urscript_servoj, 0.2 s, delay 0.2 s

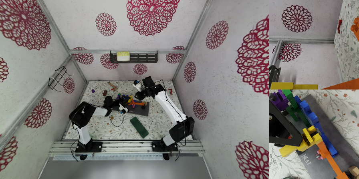R joints 25 89 92 -58 -20 -12, 330 -87 267, 35 52 -78, 71 -69 -13, 37. L joints -28 109 45 65 43 90, 349 -16 170, 31 -95 -1, -2 1 -100, 61. Camera -118 -61 887, 64 -1 -77, -1 -100 0
servoj([0.4287, 1.5540, 1.5990, -1.0140, -0.3453, -0.2137]) # right
rq_move(146) # right
servoj([-0.4829, 1.9002, 0.7819, 1.1278, 0.7494, 1.5680]) # left
rq_move(74) # left

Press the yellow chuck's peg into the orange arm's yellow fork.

rq_move(147) # right
servoj([-0.4766, 1.8979, 0.7987, 1.1312, 0.7640, 1.5751]) # left
rq_move(197) # left
